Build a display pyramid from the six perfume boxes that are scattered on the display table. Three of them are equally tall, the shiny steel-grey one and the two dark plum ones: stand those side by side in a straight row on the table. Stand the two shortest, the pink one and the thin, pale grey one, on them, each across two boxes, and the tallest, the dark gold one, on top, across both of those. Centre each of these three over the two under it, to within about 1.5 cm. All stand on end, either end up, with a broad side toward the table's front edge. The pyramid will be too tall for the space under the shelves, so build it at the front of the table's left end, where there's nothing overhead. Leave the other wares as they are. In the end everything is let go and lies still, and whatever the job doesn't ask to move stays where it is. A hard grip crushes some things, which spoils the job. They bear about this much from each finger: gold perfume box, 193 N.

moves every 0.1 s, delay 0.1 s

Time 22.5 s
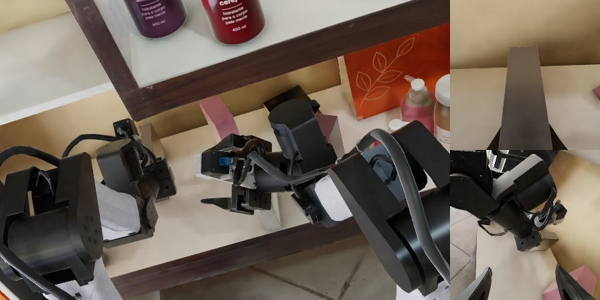C546 R442673398406520528516453587066 L407700432488551585599500514030

R479519496507483498500 L509474498503495477490
R476525498506483498500 L511468496503493467490
R481519498504487499500 L511462488501490460490
R488515497502491499500 L511458483500487456490
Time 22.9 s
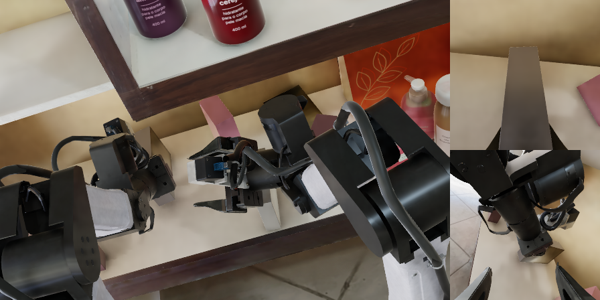C546 R437677400403520517504447585066 L410698428495559581596481520030

R493503497502496500500 L512458479497485455490
R494494500502500502500 L513460478495483455490
R495495499 L513462477493481456490
R496499499 L512463477492480457490
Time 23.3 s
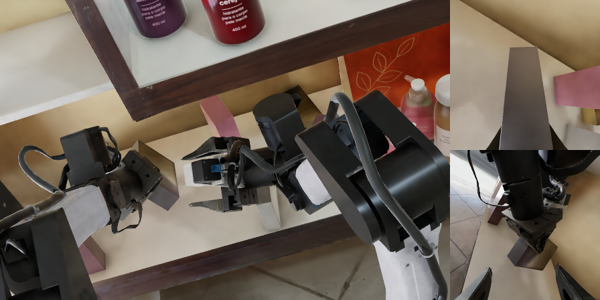C546 R435676400403518514501443582066 L413690416508570571575449541030

R498501499 L511462479491478458490
R498501500 L510462480490477460490
R498501499 L508462483490477464490
R498501499 L506463485490478468490
